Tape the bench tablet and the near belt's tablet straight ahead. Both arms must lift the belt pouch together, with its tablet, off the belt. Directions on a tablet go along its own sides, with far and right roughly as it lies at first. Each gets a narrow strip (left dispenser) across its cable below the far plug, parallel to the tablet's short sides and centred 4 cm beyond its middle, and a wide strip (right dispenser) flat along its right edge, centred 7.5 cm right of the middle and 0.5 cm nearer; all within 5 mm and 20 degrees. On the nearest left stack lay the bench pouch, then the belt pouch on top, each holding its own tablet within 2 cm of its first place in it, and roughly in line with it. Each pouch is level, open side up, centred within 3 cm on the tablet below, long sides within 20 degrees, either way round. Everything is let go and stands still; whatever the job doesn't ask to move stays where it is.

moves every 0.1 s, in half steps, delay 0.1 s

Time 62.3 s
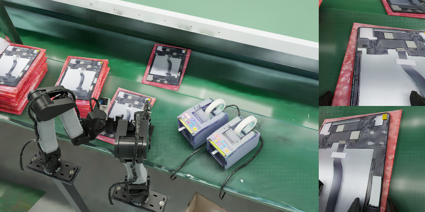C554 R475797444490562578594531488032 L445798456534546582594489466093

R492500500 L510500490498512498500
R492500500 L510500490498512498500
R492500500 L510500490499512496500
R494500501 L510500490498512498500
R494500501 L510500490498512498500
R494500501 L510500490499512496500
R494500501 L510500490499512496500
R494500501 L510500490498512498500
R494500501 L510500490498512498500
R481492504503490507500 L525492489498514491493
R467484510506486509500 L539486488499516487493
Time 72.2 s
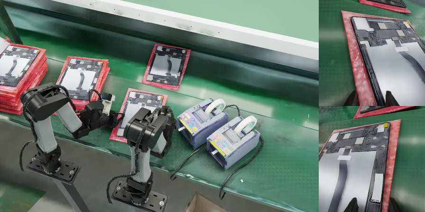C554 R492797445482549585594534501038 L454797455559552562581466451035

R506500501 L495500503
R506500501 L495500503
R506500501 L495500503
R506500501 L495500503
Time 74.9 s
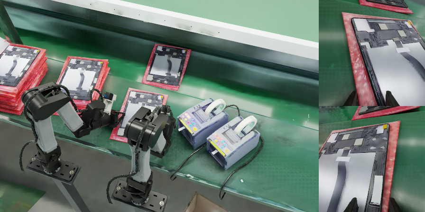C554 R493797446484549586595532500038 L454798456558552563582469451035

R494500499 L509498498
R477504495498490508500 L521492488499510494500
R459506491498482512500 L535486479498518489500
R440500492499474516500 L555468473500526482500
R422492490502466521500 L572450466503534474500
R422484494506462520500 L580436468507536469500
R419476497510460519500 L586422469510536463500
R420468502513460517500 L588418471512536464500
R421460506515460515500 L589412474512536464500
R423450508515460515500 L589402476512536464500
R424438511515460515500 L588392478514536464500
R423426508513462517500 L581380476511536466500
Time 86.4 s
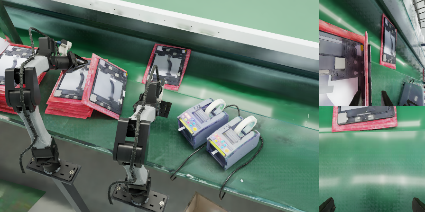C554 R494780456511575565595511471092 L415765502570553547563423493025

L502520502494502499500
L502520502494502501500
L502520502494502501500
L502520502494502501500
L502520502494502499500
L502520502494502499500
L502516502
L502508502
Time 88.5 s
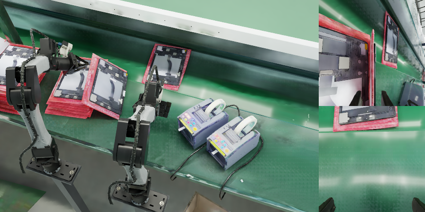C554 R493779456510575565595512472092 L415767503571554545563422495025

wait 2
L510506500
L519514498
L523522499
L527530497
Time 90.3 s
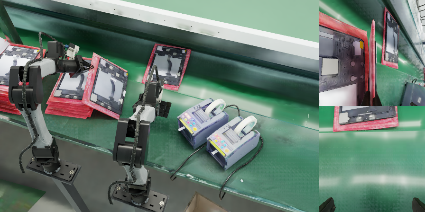C554 R493779456510575565595512472092 L421771503571554545563423494004

L498510498
L498508498
L500508498498498500504
L498508498
L500508498
L498508498
L498508498
L498506498
L498506498
L498506498
L498506498
L500506498
L500506498
L498506498
L498506498
L498506498
L512502492496500497500
L521498486493504494500
L530498474493504492500
L541500462491506492500
L545498450493504492500
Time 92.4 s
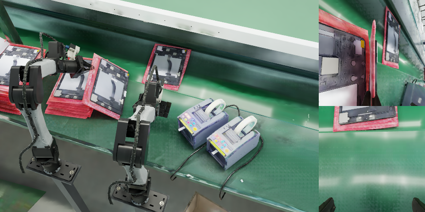C554 R493779456510575565595512472092 L422772502571555544563422495004

L549492443495504495500
L550492437495504497500
L547490440495504497500
L540490447
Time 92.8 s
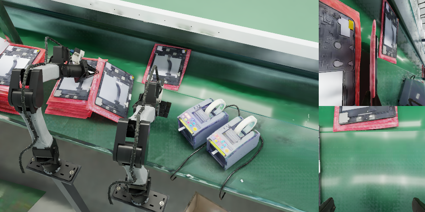C554 R493779456510575565595512472092 L428773495573554542562422494004

L535490452
L523490466498498498500
L514490481
L504488493500496498500
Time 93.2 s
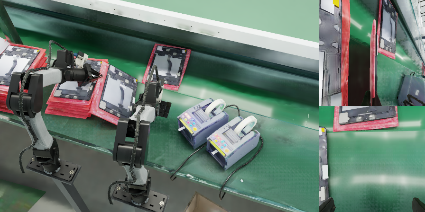C554 R493779456510575565595512472092 L432773490573555541562422494004

L501488496502494498500
L501488496
L501488496
L500486498
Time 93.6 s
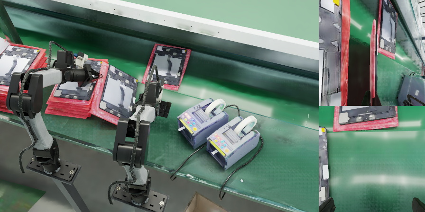C554 R493779456510575565595512472092 L432773490573554542562422494004

L500486498
L500486498
L500488500
L500488500
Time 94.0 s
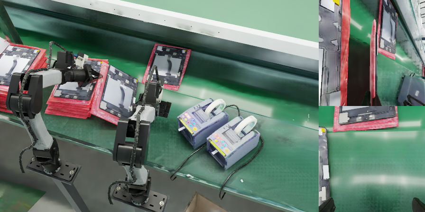C554 R493779456510575565595512472092 L432773490572555542562422495004

L500488500
L500488500
L500488500
L500488500
L500488502
L500488502
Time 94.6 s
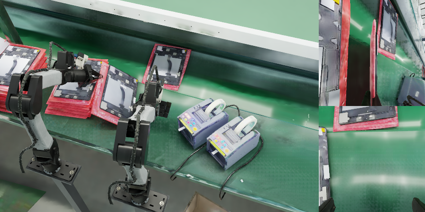C554 R493779456510575565595512472092 L433773490572555543562422496004

L500490502
L500490502
L500490502
L500490502
L500490502
L500492502
L502492500
L502492500
L502492500
L502494500
L502494500
L502494500
L502494500
L502494500
L502494500
L502494500
L511502488496504497500
L522508474493506494500
L530512463493506492500
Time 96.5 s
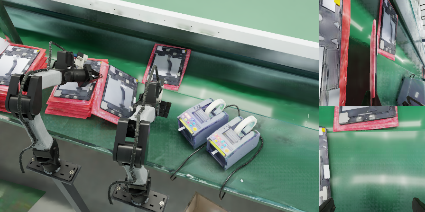C554 R493779456510575565595512472092 L432772489571555544562422496004

L534514456494506491500
L538512457496506491500
L538510463498508491500
L543506468497508493500
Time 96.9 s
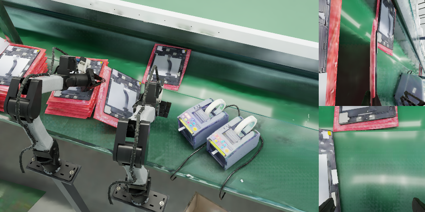C554 R493779456510575565595512472092 L437773483574553542560420496004

L547504471499510496500
L547502473498510498500
L544502475500510498500
L542502476500508498500
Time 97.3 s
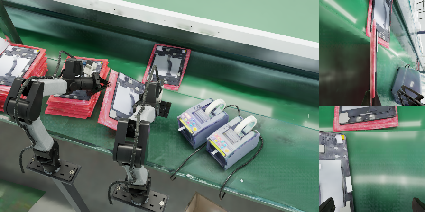C554 R493779456510575565595512472092 L444774478577552537558419494004

L542502476500508498500
L542500476500508498500
L543500478502508498500
L526500491502502500500
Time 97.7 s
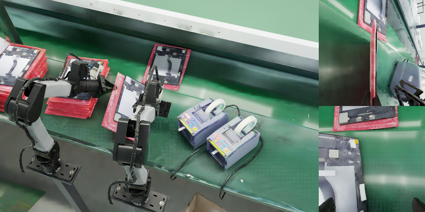C554 R493779456510575565595512472092 L451774474579552533557418492004

L509502504
L495502513504494503500
L492504517505492503500
L493504515504494503500
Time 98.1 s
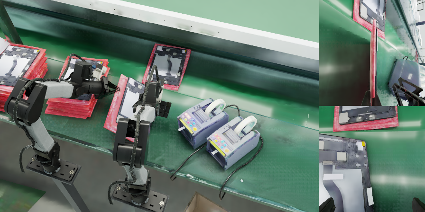C554 R493779456510575565595512472092 L453774472580552531557418491004

L493504513504494503500
L495504513505494505500
L495504513505494505500
L495504513503494505500
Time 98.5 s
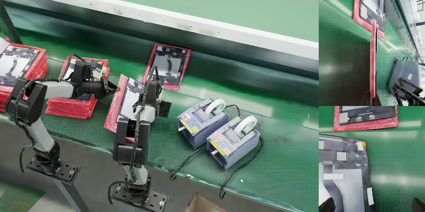C554 R493779456510575565595512472092 L453774472580551532557418491004

L493504513503494505500
L493506513503496505500
L493506513503496505500
L496506511503496505500
L496506511503496505500
L496506511504496503500
L496506511503496505500
L496506511503496505500
L499500514504496501500
L504494519504498499500
L509496526
L511496535
L514498540
L517498544
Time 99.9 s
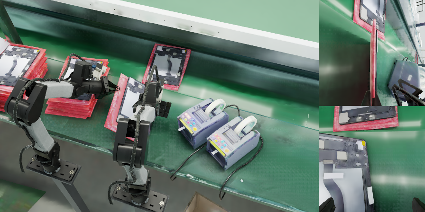C554 R493779456510575565595512472092 L454774473579551532557418491004

L513500533502500500500
L511502525
L507504518
L507506514
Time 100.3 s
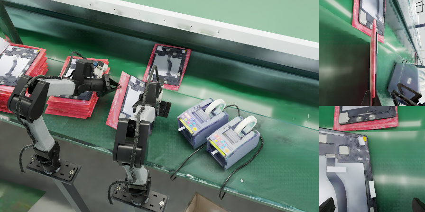C554 R493779456510575565595512472092 L455774476580551533556418492004

L505506515
L505506515
L505506515
L505506515
L505506515
L505504515
L505506515
L505506515
L505506515
L505506515
L503506517
L503504515
L501502513
L502502509
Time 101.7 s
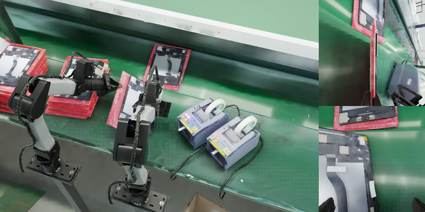C554 R493779456510575565595512472092 L455774477580551533556418492004

L502502509
L502502509
L500502508
L500502508
L500502508
L501502506
L501502506
L501502504
L501502506
L501502506
L501502506
L501502506
L501502506
L499502504
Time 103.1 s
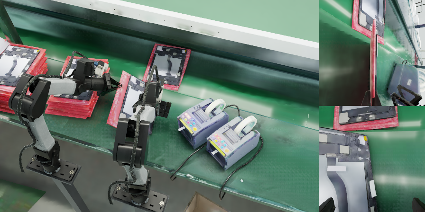C554 R493779456510575565595512472092 L455774477580551533556418492004

hold
hold
hold
R504480493496496497488 L503502496500500500490
R505462485495494495488 L508502493502500498497
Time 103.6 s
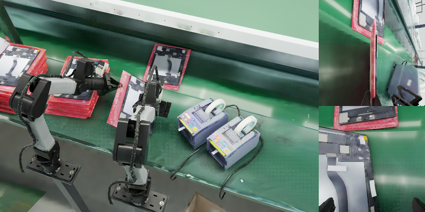C554 R493779455510575565595512472090 L455774477580551533556418492004

R508442479493490492480 L514506491501500494497
R508430481495486493486 L521512486500500492497
R511434476493486492480 L524516483498498489497
R512444470489486492486 L525518479496498489497
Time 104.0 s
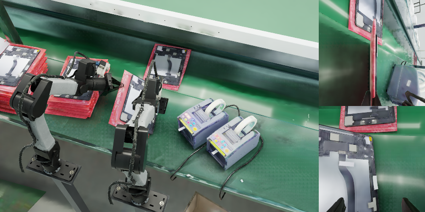C554 R493771453510575565597509476065 L458775477581549533555417490004

R509448465486484491480 L527518479496498489497
R507446467486484491486 L527516479496500489497
R509444467488484491480 L527516479494500489497
R507446465487484493486 L525516479495498487497
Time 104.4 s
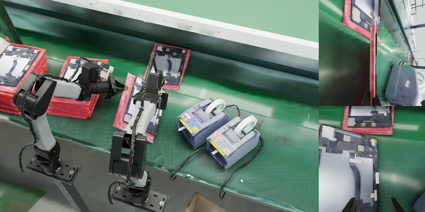C554 R495761450509577563598503482039 L462777475582546534551415491004

R506464473489488496493 L525516477495498487497
R502482480492492498500 L525516477495498487497
R500498488494494499500 L523510480497500487497
R502500492 L518506481495500487497
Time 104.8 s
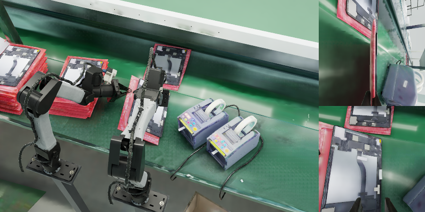C554 R495756447508579561599500486029 L466779473584542533547412492004

R503496496 L507498485494500489497
R505494497 L500490488496498489497
R504494499 L498486489497500487497
R504494499 L498482491497500487497
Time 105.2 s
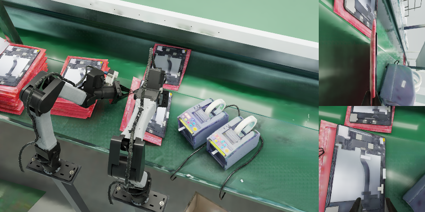C554 R495756446508580560599500487029 L467780472585540533544411494004

R504494499 L498478491497502485497
R504494499 L498474489497502485497
R504494499 L499478487499504487497
R504494499 L497482487498504489497
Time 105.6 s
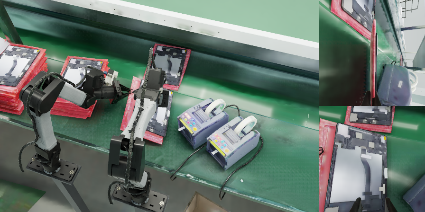C554 R495756446508580560599500487029 L468779472586538534542409495004

R504494499 L497484487500504490497
R504494499 L496484489500502490497
R502492500 L496484489500502492497
R500492502 L496484491500502492497
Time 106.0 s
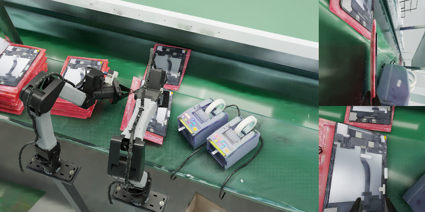C554 R496757446507580559599500487029 L468779472587537533541409495004

R499492504 L496484491500502492497
R501490504 L496484491500502492497
R501492504 L496484491500502492497
R501490504 L498484491500502492497
R501492504 L498484491500502492497
R501492504 L498484491499502494497
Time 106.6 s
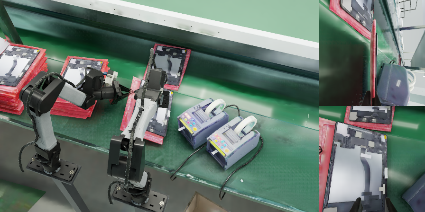C554 R496757446507580559599500488029 L468779472587537533540408496004

R501492504 L497484493501502494497
R501492504 L497484493501502494497
R501492504 L497486493501502494497
R502492502 L497486493501502494497
R500496502 L497484493501502494497
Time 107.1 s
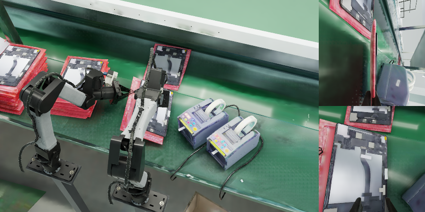C554 R496756446507580560599500488029 L468779472587536533540408496003

L497486493501502494497
L497486493501502494497
L497486493501502494497
L494482491497504493497
L492478490495504495497
L488464491493506492497
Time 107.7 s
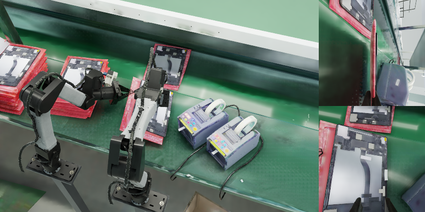C554 R496756446507580560599500488029 L467779471588536532539408496003

L484450490493506492497
L472438496493506492497
L465434503495508493497
L450440512495508493497
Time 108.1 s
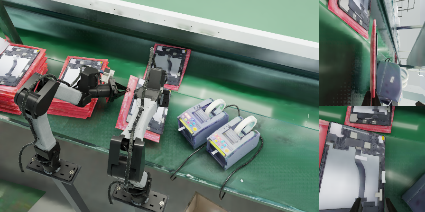C554 R496756446507580560599500488029 L464774472589534531537407499003

L443448519497508495497
R500498500500504502500 L437456519498508498497
R500498502501506504500 L437458519498510498497
R477496522501508513500 L437458517500512498497
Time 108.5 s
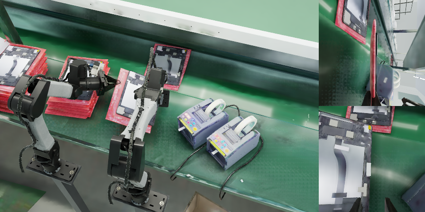C554 R496756446507580560599500488029 L453768478589533532534406502003

R453498539504508521500 L437456517500512498497
R435500556503508525500 L436460513500512498497
R426512560501506527500 L436466511498512498497
R428512563503506527500 L437474509496512497497
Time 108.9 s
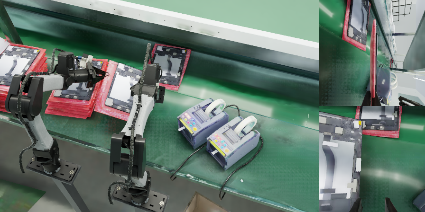C554 R489754451502579562599508486029 L441762485588532534534406500003

R429508565504506527500 L437480509493512496497
R429506567504506527500 L437492509491512496497
R428506571504506527500 L437502509487512495497
R430510571504504527500 L438508505485512495497
